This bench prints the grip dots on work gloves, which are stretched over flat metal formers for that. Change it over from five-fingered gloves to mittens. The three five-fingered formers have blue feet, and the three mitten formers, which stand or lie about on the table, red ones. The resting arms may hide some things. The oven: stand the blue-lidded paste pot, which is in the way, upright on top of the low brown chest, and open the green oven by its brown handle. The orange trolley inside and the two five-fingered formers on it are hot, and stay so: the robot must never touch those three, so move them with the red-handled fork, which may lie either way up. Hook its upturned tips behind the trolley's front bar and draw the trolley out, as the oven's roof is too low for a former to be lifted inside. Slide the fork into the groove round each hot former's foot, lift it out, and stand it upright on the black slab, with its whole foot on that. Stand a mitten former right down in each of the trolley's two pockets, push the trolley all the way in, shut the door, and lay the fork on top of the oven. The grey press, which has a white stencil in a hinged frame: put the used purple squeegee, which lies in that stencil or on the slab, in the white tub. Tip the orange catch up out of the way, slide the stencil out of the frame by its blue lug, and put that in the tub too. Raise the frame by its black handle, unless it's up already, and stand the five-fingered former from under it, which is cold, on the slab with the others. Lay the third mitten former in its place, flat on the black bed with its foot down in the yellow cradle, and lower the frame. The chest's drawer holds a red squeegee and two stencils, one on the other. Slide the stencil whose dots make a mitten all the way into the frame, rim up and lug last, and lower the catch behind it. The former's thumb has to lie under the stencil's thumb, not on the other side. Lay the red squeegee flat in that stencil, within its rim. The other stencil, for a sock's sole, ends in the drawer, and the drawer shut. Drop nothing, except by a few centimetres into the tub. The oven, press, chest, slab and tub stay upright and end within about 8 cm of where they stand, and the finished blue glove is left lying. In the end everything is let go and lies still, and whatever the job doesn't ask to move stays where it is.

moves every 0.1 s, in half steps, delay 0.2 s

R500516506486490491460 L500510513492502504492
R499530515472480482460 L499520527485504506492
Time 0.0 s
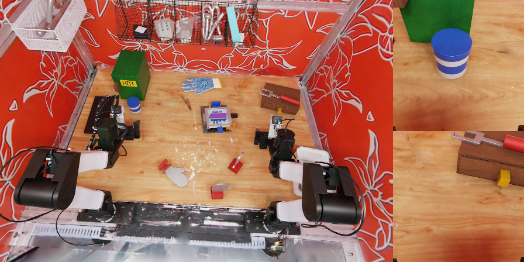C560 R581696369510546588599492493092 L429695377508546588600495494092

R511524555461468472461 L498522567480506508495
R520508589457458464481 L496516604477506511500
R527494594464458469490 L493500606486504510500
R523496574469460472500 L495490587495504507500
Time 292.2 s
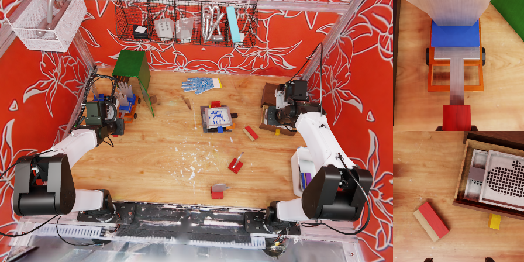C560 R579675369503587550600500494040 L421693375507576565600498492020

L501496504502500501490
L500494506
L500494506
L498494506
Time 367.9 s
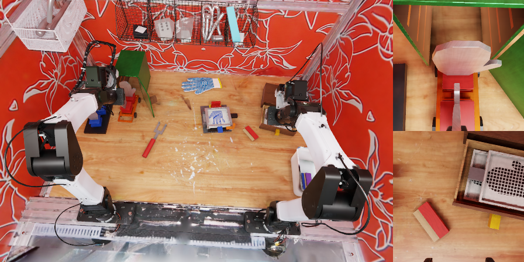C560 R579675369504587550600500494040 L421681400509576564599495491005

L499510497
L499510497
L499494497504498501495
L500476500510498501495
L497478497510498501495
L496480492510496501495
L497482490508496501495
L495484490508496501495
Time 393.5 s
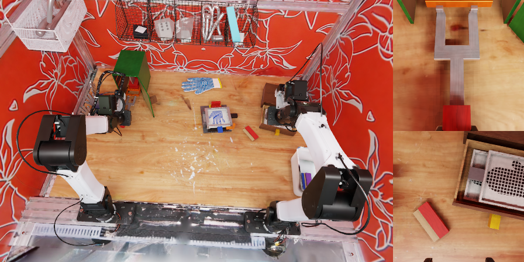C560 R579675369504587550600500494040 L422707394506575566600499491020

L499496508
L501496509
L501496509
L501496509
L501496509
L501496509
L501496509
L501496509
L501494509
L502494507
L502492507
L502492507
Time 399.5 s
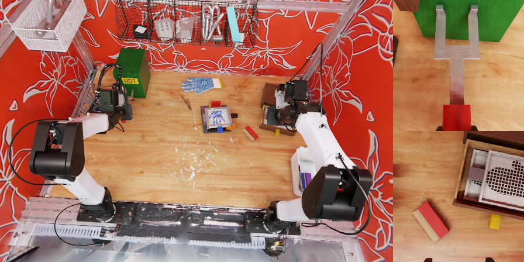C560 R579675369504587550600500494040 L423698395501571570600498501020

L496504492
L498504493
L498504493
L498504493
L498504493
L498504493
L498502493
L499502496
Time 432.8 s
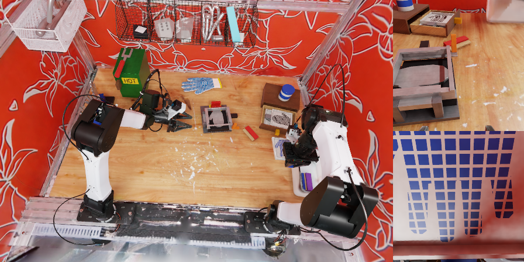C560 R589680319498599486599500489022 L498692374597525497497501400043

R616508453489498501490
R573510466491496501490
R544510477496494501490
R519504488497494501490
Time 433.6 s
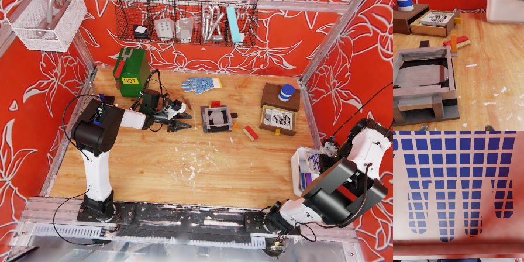C560 R614682308497598479598499483022 L498692374597525497497501400043

hold
hold
hold
hold
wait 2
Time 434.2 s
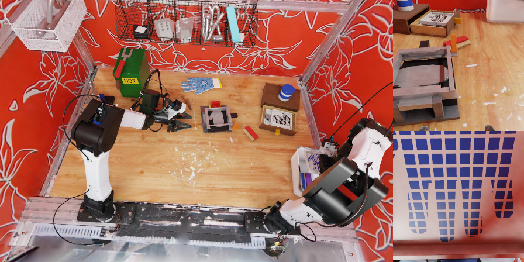C560 R615682308497598479599499484022 L498692374597525497497501400043

hold
hold
hold
R504530501503500499490
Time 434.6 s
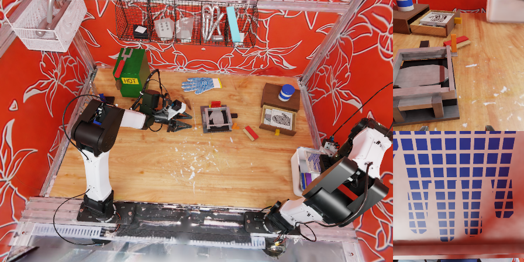C560 R615682308497598478599499485022 L498692374597525497497501400043

R506560506503498497490
R506558506
R506564506
R509562510506498496490
R506552506
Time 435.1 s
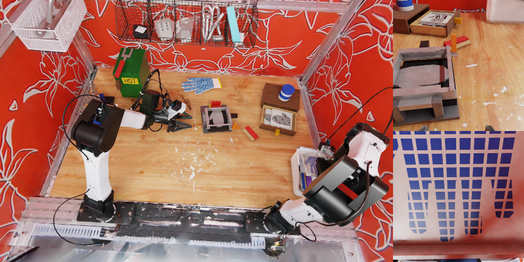C560 R615688308497597478599500485022 L498692374597525497497501400043

R503552503
R503546503503500497490
R498548499
R498538499500500500490
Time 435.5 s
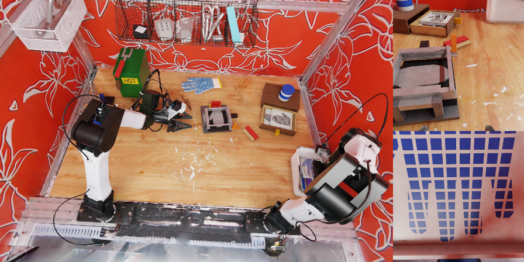C560 R615694308497598478599499486022 L498692374597525497497501400043

R496532499499500502490
R495526496
R490526492497500503490
R489524490
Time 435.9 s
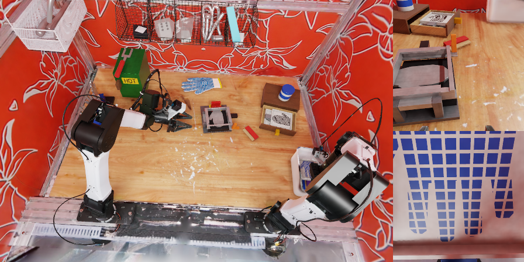C560 R615699308497598478599500486022 L498692374597525497497501400043

R492518493
R493514495
R497508501
R501506504503502499490
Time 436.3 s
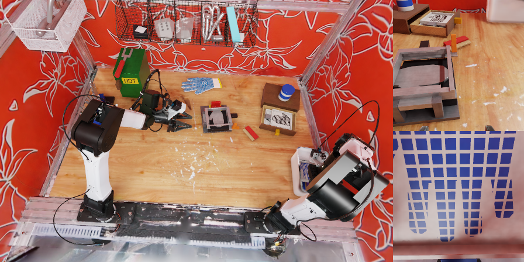C560 R614701307496597477599501486022 L498692374597525497497501400043

R502504507
R502504507503502497517
R504504506503502497517
R504504506501502496513
R502504505
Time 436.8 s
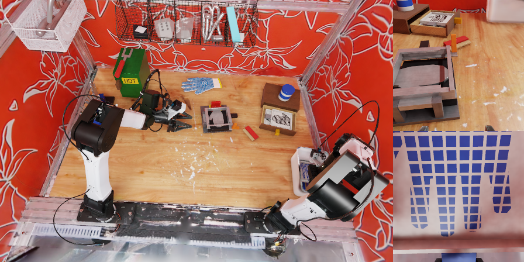C560 R614701307496597477599501486031 L498692374597525497497501400043

R502504505
R502504505
R502504505
R502504505
R501504504
hold
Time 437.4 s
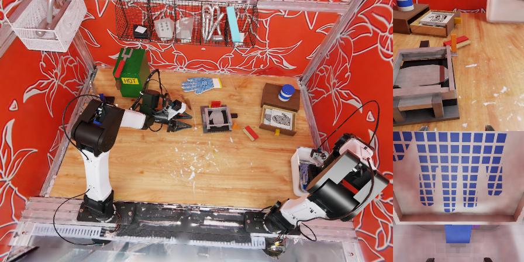C560 R614701307496597477599501486037 L498692374597525497497501400043

hold
hold
hold
hold
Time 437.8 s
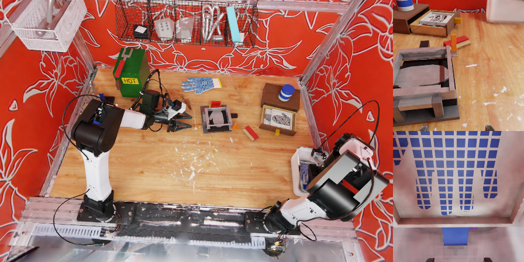C560 R615702307497597478599500485037 L498692374597525497497501400043

R496502499
R496502499
R496502499
R496502499
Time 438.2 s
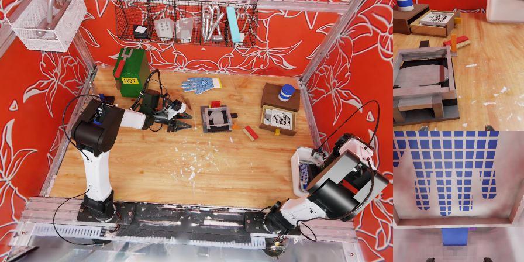C560 R615702308497598478599499484037 L498692374597525497497501400043

R496502499
R484468490495500507500
R470432481490500509500
R469398485490506509500
R472374495494510506500
R474378521499526502500
R472390545501538498500
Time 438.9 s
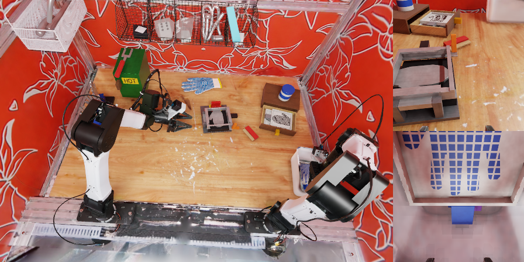C560 R613694308495597475599501484037 L498692374597525497497501400043

R468428561503546497500
R468464569505552498500
R467488565504554501500
R469492565504554499500
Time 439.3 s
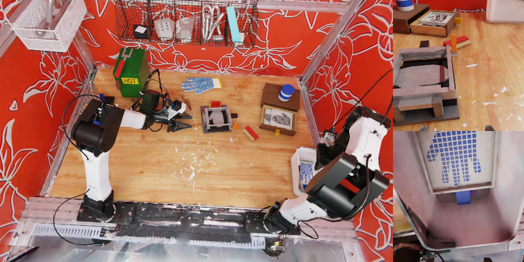C560 R612678317498598479596496471037 L498692374597525497497501400043

R472490569507554498500
R473490571507554498500
R473492571507554498500
R475494572507554498500
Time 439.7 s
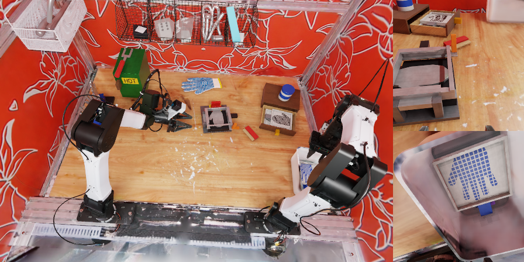C560 R608678328496598481586494450037 L498692374597525497497501400043

R475496572508554496500
R480498578510554497500
R481498580510554495500
R482500583510554495500
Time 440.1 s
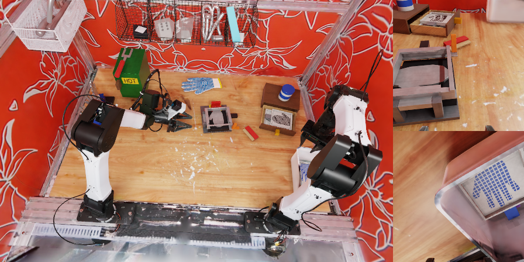C560 R605679339494599484573493432037 L498692374597525497497501400043

R480502582510552495500
R480504582510552495500
R481506580510552495500
R481506580510552495500
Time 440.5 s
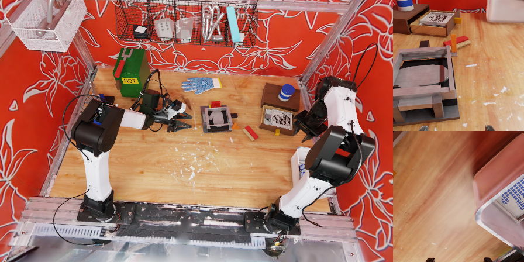C560 R601680350494599488555493417037 L498692374597525497497501400043

R483508581510552495500
R483510581510552495500
R483512581510552497500
R483514581510552497500
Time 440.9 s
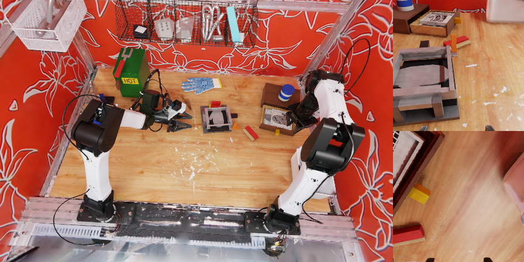C560 R598682362495600491534493406037 L498692374597525497497501400043

R483514581508552496500
R481516578508552496500
R483518574508552494500
R484520571506554494500
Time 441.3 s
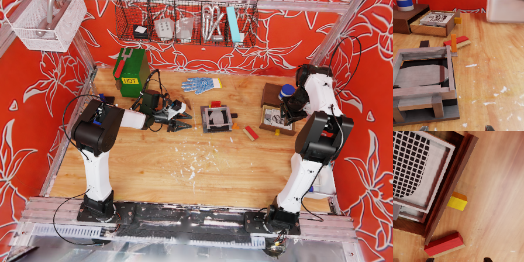C560 R594686374496600495512496401037 L498692374597525497497501400043

R488520566505548493500
R492518559505542493500
R496516543502534494500
R498512531500528494500
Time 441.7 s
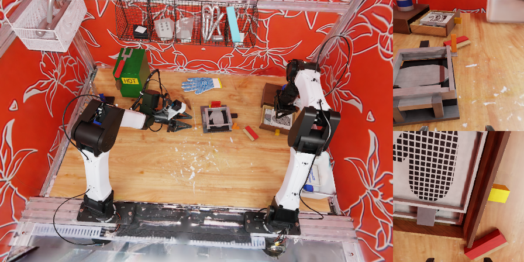C560 R590689383497600498491498400037 L498692374597525497497501400043

R502508526500524494500
R503508516499518496500
R502508511499512496500
R505506510499506496500
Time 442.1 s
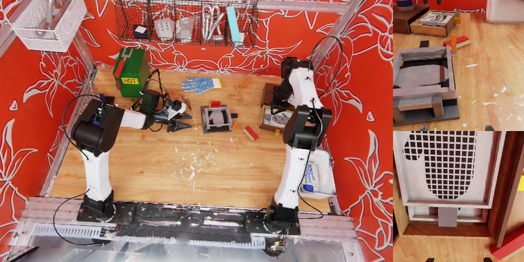C560 R588692391498600500476500403037 L498692374597525497497501400043

R506508515499504496500
R504508518
R504508512
R505504504
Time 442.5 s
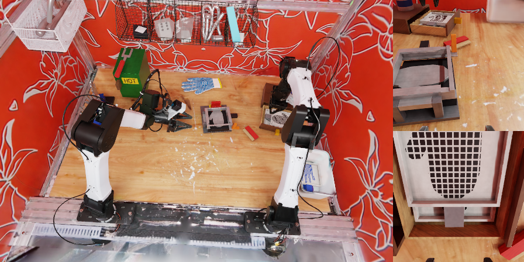C560 R588694393498600501473501404037 L498692374597525497497501400043

R505502498
R508498496
R507498498
R507498498
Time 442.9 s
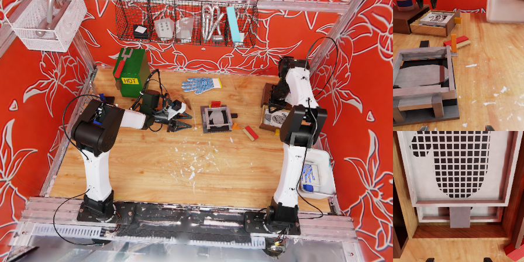C560 R588695394498600501472500404037 L498692374597525497497501400043

R507500498
R507500498
R507500498
R507500498
R507500498
R507500498
R507502498
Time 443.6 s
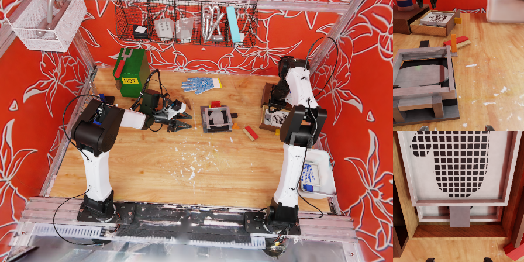C560 R588694394498600501472500404037 L498692374597525497497501400043

R505502498
hold
hold
hold
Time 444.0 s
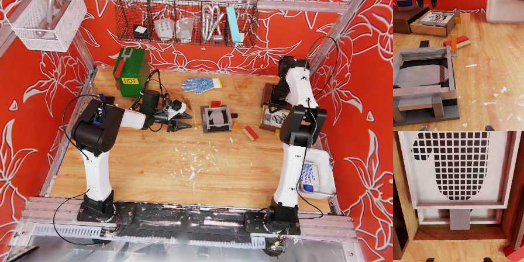C560 R588694394500600500472500404037 L498692374597525497497501400043

R504514514510500497500
R505526527518500498500
R502540524516500497500
R502522526518498498500
R501502528520498496500
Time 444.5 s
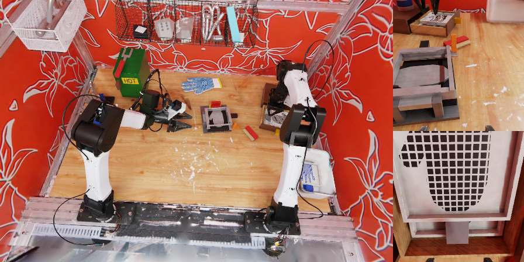C560 R589701393500600498472498404037 L498692374597525497497501400043

R500486523520498498500
R499482515515498499500
R499478510511498498500
R498476506511498499500
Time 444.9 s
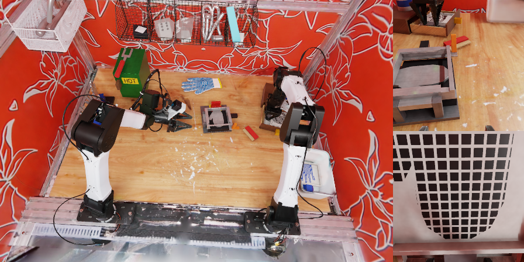C560 R589708394500600499472499404037 L498692374597525497497501400043

R499478502509498499500
R499478502509500499500
R498472506509500499500
R499468510511498499500
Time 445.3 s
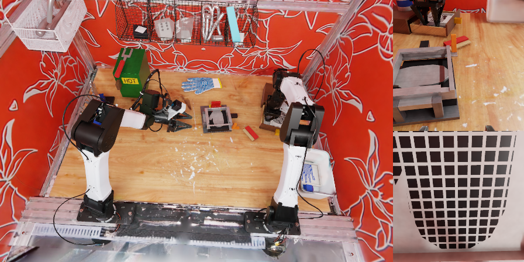C560 R589710393500600498472498404037 L498692374597525497497501400043

R497474508508500501500
R497478508506500500500
R498482506504500501500
R497482508
R496484505
R497488503
R496492501
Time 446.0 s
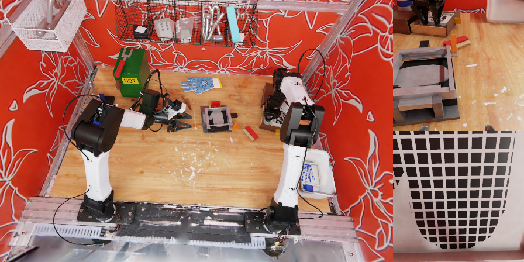C560 R589710393501600499472499404037 L498692374597525497497501400043

R496492501
R496492501
R496492501
R496492501
R496492501
R496492501
R496492501
R496492501
R497492501
R497492501
R497492501
R499492502504500501491
R497492501504500501491
R499494502504500501482
R499492502504500501482
